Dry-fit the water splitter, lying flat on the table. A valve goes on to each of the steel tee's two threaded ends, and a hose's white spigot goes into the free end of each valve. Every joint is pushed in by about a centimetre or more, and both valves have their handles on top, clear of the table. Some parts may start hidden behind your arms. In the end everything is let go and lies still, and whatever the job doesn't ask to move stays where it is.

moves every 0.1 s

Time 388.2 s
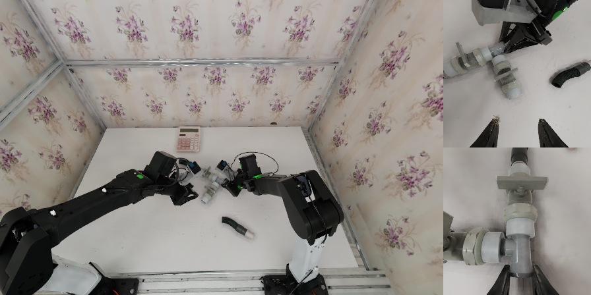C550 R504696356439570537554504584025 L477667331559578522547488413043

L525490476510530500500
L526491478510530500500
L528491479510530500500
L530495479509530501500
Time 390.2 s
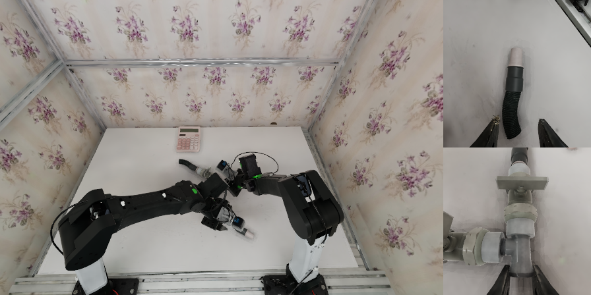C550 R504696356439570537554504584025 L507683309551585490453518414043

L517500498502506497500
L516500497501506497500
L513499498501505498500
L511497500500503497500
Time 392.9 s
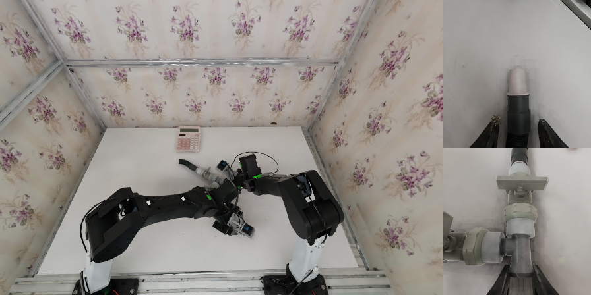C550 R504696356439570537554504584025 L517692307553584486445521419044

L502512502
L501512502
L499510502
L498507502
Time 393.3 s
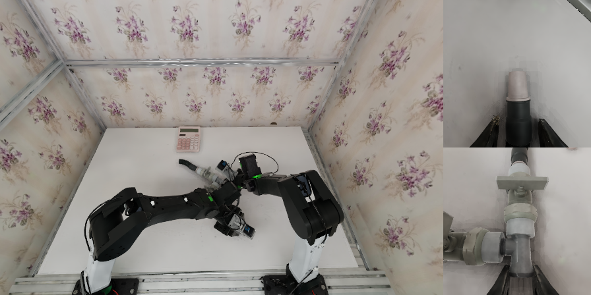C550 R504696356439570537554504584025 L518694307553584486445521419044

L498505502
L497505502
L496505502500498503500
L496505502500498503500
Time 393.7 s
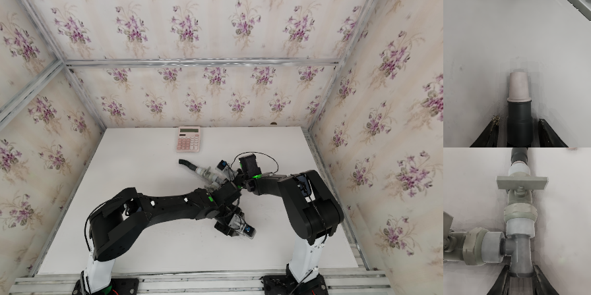C550 R504696356439570537554504584025 L518694307553584486446521419044

L496505502
L497505501
L497503501
L498502500
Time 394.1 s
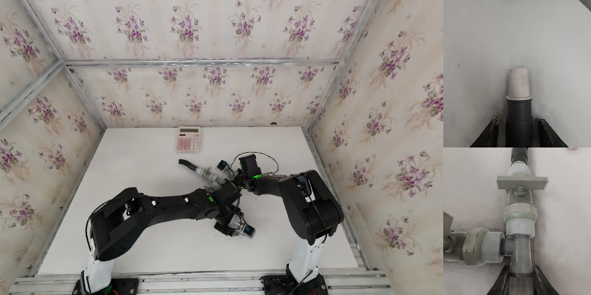C550 R504696356439570537554504584025 L517695308552585487446520418044

hold
hold
hold
hold
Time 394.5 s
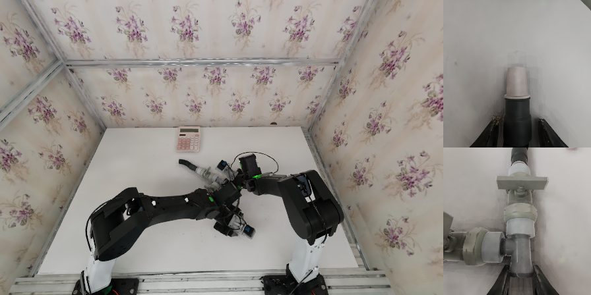C550 R504696356439570537554504584025 L517696307551585487446520418044

hold
L501499501500500499460
L501499501500500499460
L501499500500500499473
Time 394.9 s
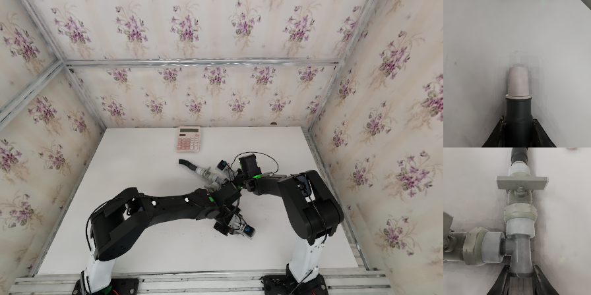C550 R504696356439570537554504584025 L517696307551585487446520418028

L501499500500500499473
L501499500500500499473
hold
hold
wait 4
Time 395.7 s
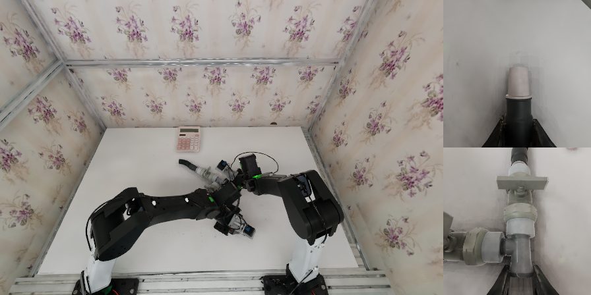C550 R504696356439570537554504584025 L517695308552585487447520418028

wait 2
L499488499
L498476499
L491471501499493502490
L485466503500486502490
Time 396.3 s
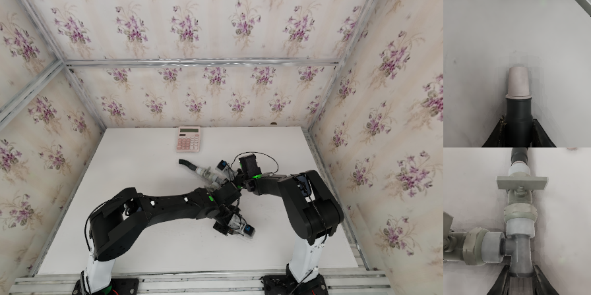C550 R504696356439570537554504584025 L516693307550586487448518416028

L479468506501479503490
L473478507501475505490
L469489507500472507490
L468495509500470508490
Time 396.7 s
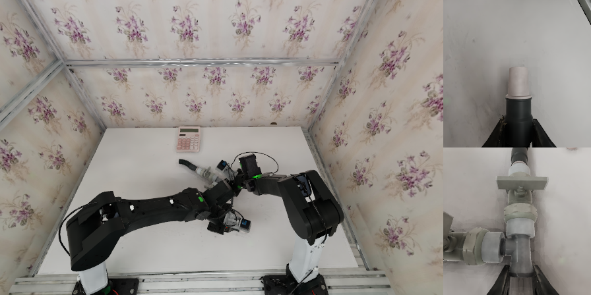C550 R504696356439570537554504584025 L511688307549587496464516408028

L468493510500470507490
L470489512501470506490
L470488511502470506490
L469490511502469507490
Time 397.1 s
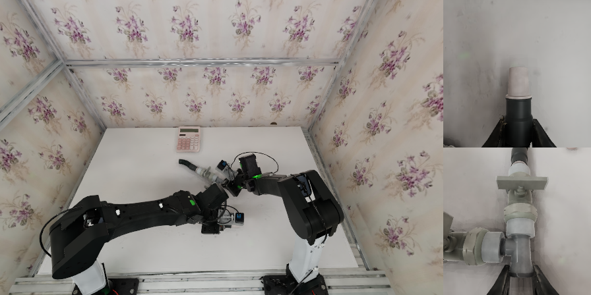C550 R504696356439570537554504584025 L502687309542591508494512401028

L467492509501469508490
L466492508501469508490
L465492507501470508490
L464492507502470508490
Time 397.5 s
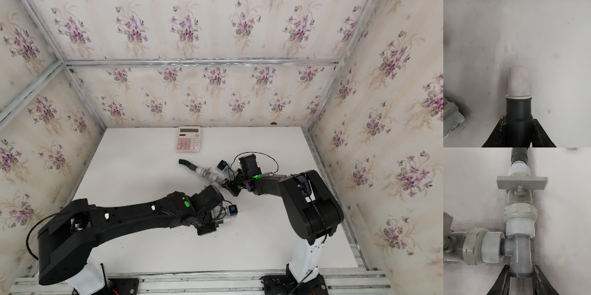C550 R504696356439570537554504584025 L494686311532593518521511403028

L464492507502470508490
L463492507501470508490
L463492506501470508490
L461492507501470509490
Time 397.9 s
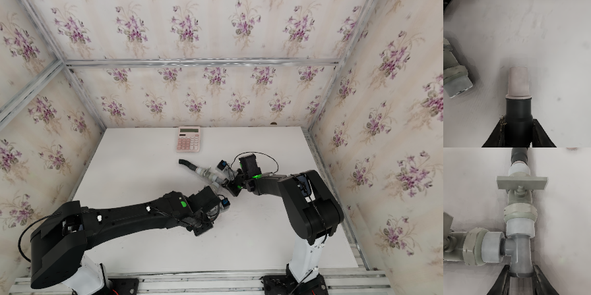C550 R504696356439570537554504584025 L488685312522595522543511410028

L461491507502469509490
L461490508502469509490
L462490510503469508490
L465489512504471507490
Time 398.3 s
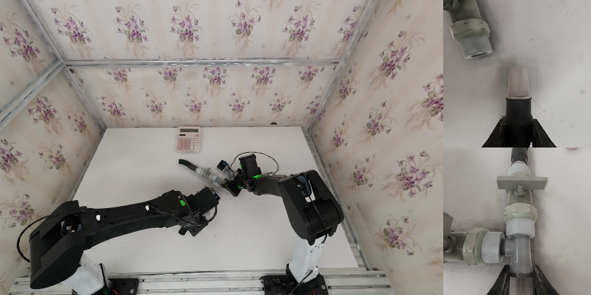C550 R504696356439570537554504584025 L479686312507597524565513425028

L473489512504477506490
L482492512504485505490
L490496512504491504490
L492500511504495504490
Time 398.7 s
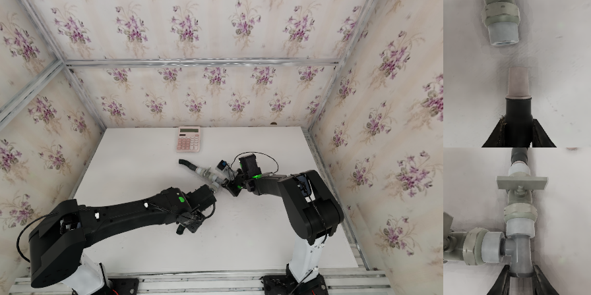C550 R504696356439570537554504584025 L475686314501597525577515438028

L493504511504496504490
L495504512504497504490
L495504512504497504490
L495505512504497504490
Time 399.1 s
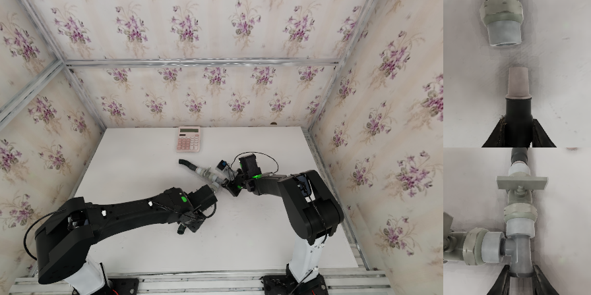C550 R504696356439570537554504584025 L475689315499597524578516439028

L495502511504498503490
L495499510504498503490
L495497509504498503490
L494497508504499504490
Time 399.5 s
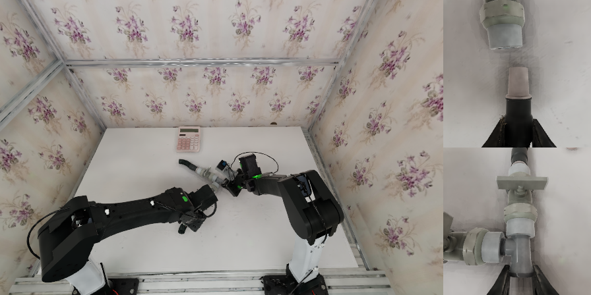C550 R504696356439570537554504584025 L475689316499597525578516440028

L494497507504499504490
L494497507504499504490
L495497506503499503490
L496497505502499502490
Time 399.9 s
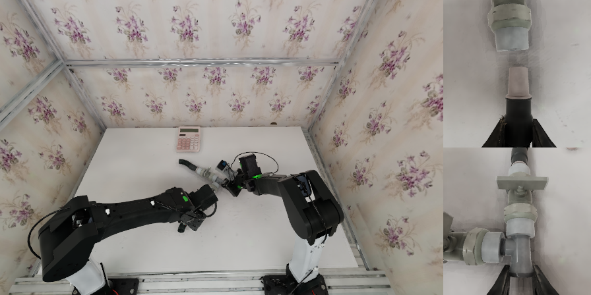C550 R504696356439570537554504584025 L475689318497596527578519441028

L497498503
L497499500
L498500499
hold
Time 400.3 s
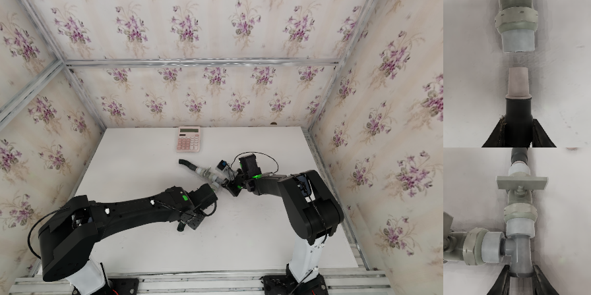C550 R504696356439570537554504584025 L474689318496596528578520441028

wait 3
L501502500
L502505502499500501490
L504505504
L505504506
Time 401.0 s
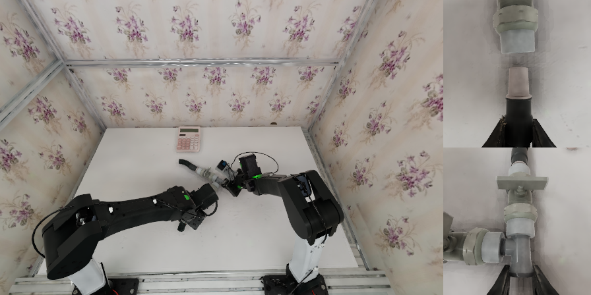C550 R504696356439570537554504584025 L474690319495596527578521441028

L506502507500499499490
L505500507
L505500506
L506501506
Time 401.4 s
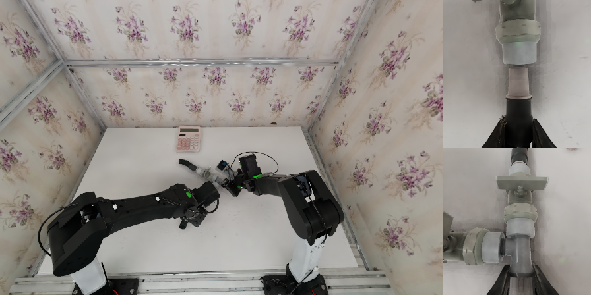C550 R504696356439570537554504584025 L475690321495596528579521442028

L505500504
L504500503
L503499502500500499490
L502497501
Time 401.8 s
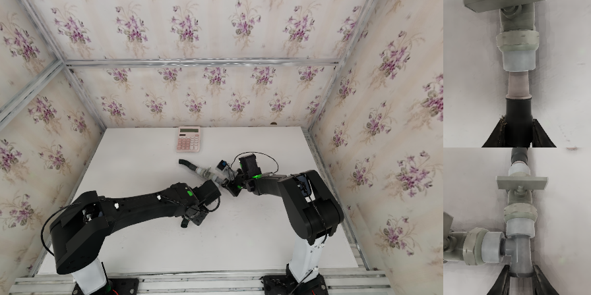C550 R504696356439570537554504584025 L476690322496596528579520443028

L502496501501500499490
L502495501
L502494501501500498490
L502493502
L503493503
L504493503501500497490
L505494504501500497490
L505495505
L506496505
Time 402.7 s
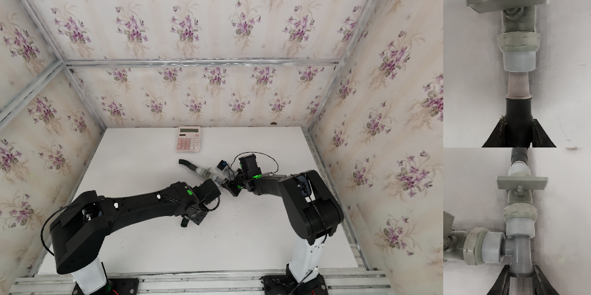C550 R504696356439570537554504584025 L476689323495596528580520443028

L507496506
L507497505
L507497505
L507497504502500497490
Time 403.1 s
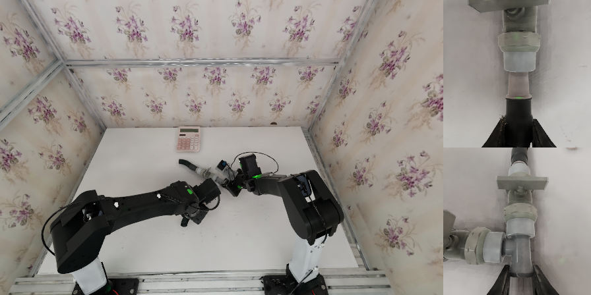C550 R504696356439570537554504584025 L476689323495596528580520443028

L507497504502500497490
L507497504502500497490
L507497504502500497490
L507497504
L506497504
L506498503
L504499502
L502499501
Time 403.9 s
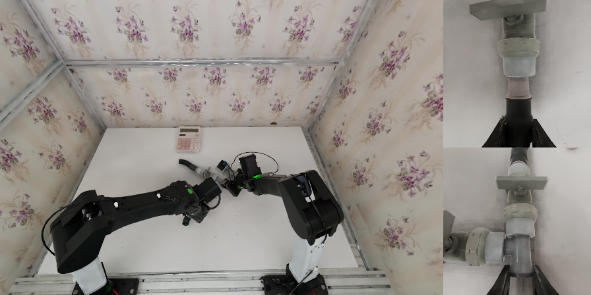C550 R504696356439570537554504584025 L478688324498596529580519444028

hold
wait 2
L501501500502499500490
L502502501504499499490
L503504502506498498490
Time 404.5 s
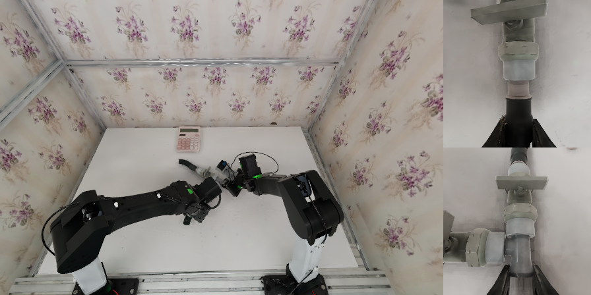C550 R504696356439570537554504584025 L479688325499595531581519444028

L502506501507497498490
L499508500507497498490
L499508500508496498490
L499507500509496498490
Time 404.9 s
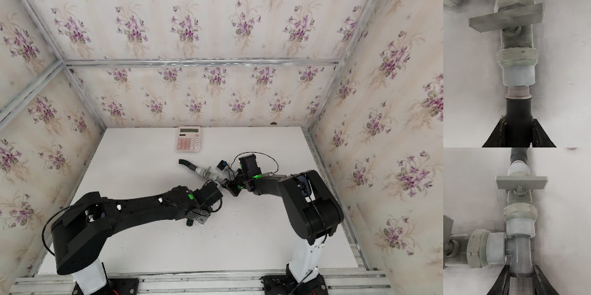C550 R504696356439570537554504584025 L481691325502593536583519447028

L499505500510496497490
L499504500510496497490
L499503501510496497490
L498502500509496497490
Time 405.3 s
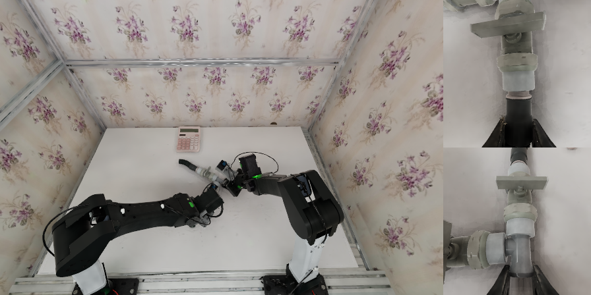C550 R504696356439570537554504584025 L483693326504589545585521452028

L497503498508496497490
L497503498507496498490
L498502499506497498490
L498501501505498498490
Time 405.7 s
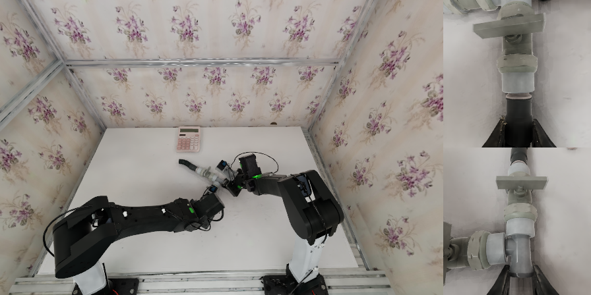C550 R504696356439570537554504584025 L484694326505586550587521455028

L497501503504498499490
L497501503503499500490
L496501502
L497501502
L497501502
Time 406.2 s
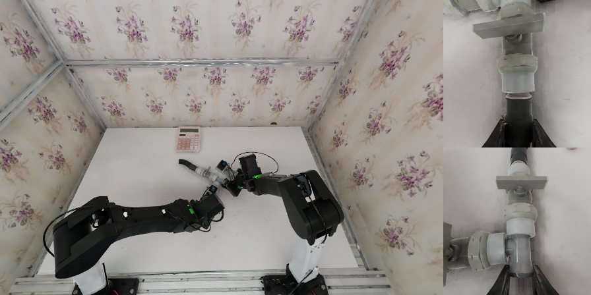C550 R504696356439570537554504584025 L484694326505586551587521455028

L497501502
L497500502
L497500501
L497500500
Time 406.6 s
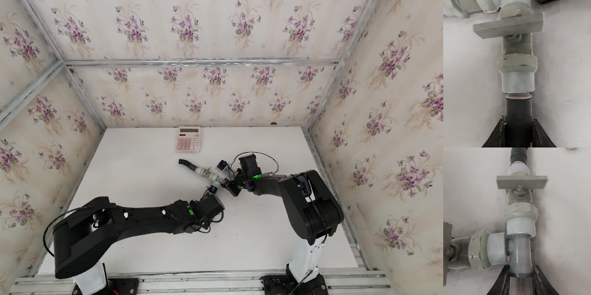C550 R504696356439570537554504584025 L484694326506585552587522456028

L497500500
L497499500
L498499500
L498499500
L498499500
L498499499
L498499500
L498499499
L498499500
R501500500500500500514 L498500499500500501518
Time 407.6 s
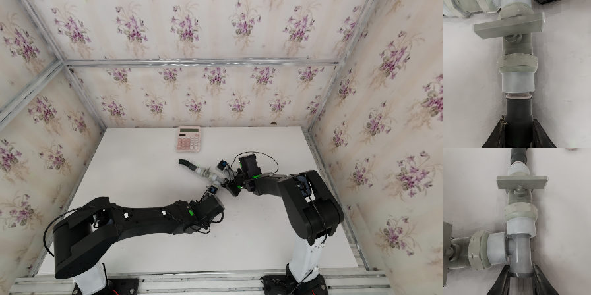C550 R504696356439570537554503584025 L484694326505585553587522456028

R500500500500500500510 L498500499500500501518
R500500500500500500508 L498500499500500500516
R502501501 L499501498
R502501501 L500502497
